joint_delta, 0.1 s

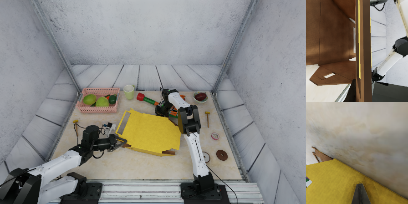R joints 16 148 128 -73 -36 20, 441 -78 32, -20 55 -81, -16 -83 -53, 0. L joints -20 62 17 13 47 -55, 214 95 140, 30 -89 -35, -7 -39 92, 2. Camera -145 -56 875, 66 0 -75, 0 -100 1

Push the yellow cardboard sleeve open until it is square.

R507504487476482464500 L503509504505497503498
